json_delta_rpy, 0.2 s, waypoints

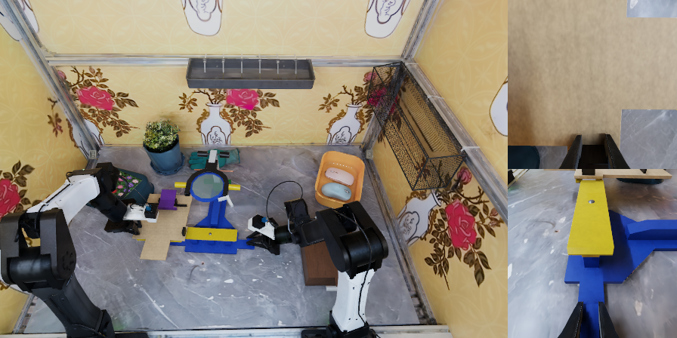R 294 -73 35, 6 89 -45, 100 -6 0, 14. L 312 282 89, -4 -30 -95, -100 7 2, 22. Camera -133 -62 902, 64 -2 -76, -2 -100 1

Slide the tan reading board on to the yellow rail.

{"right": {"position": {"x": 0.1, "y": 0.1, "z": 0.0}, "grip": 0.06}, "left": {"position": {"x": 3.6, "y": 1.0, "z": 3.9}, "rotation": {"roll": 0.4, "pitch": -1.1, "yaw": 0.1}, "grip": 0.12}}
